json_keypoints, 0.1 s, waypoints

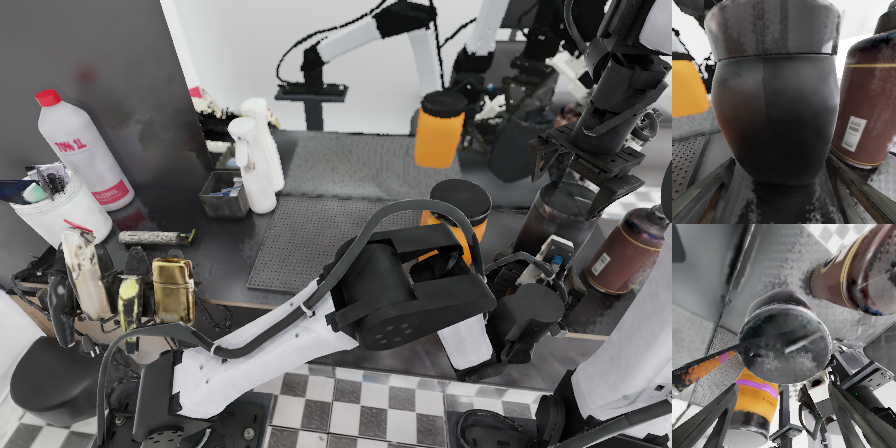R 327 -287 174, -1 2 -100, -85 -53 0, 91. L 304 -292 41, 88 -47 -1, -47 -88 -5, 91. Camera -105 -2 539, 69 10 -72, 10 -99 -4
{"right": {"points": [328.1, -288.4, 294.4, 374.3, -257.3, 174.5, 280.0, -315.7, 174.3]}, "left": {"points": [198.3, -235.9, 42.6, 278.6, -340.8, 38.8, 330.3, -243.0, 43.9]}}

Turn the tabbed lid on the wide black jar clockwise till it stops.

{"right": {"points": [328.4, -282.7, 320.6, 374.7, -252.6, 200.3, 280.5, -312.8, 200.9]}, "left": {"points": [182.4, -229.3, 52.7, 262.8, -334.5, 52.8, 314.7, -235.4, 54.6]}}
